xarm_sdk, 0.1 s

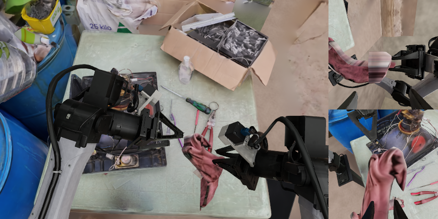R 205 -110 379, 29 75 -60, 90 -43 -10, 22. L 238 6 404, -5 -92 -39, -5 -39 92, 63. Camera 33 20 931, 47 1 -88, 4 -100 1
right.set_servo_cartesian([205.4, -109.8, 379.4, -170.5, -52.6, 57.1])
right.set_gripper_position(203)
left.set_servo_cartesian([238.3, 6.1, 403.8, 113.2, -1.4, -3.7])
left.set_gripper_position(586)

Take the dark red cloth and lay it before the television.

right.set_gripper_position(0)
left.set_servo_cartesian([239.2, -3.0, 398.1, 113.8, -1.7, -4.1])
left.set_gripper_position(574)
